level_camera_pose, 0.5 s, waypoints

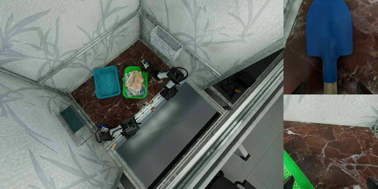R 15 1171 636, -60 32 73, 75 -9 66, 92. L -351 1282 -77, -39 91 17, 39 0 92, 64. Camera 1302, 0 97 24, 100 0 0
R504793409440532573575491566092 L412821231461591517539500592064

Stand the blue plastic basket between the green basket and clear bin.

L409806247465589529555495583065
